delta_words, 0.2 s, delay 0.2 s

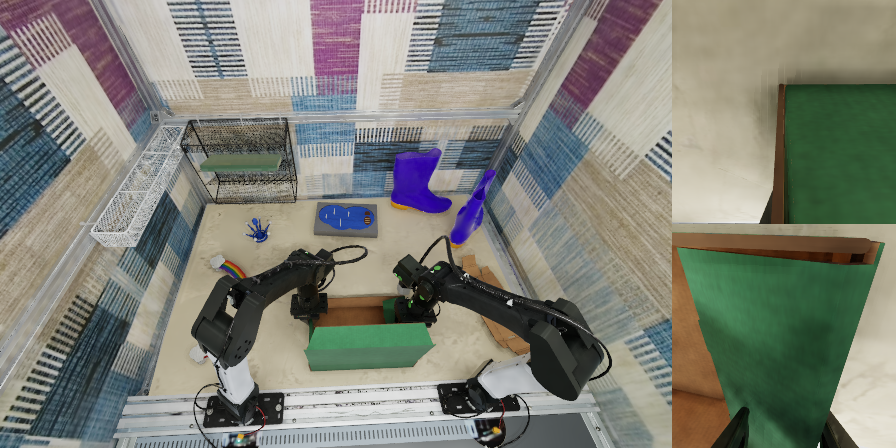R 190 812 288, -20 97 -13, 98 21 6, 43. L -79 836 309, 2 97 -24, 100 -1 4, 8. Camera 878, -1 77 63, 100 1 0

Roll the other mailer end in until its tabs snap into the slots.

R right 12 down 18 away 7 tipaway 2 cw 2 tipright 12 close 11 L right 3 up 1 away 1 tipright 1 close 8
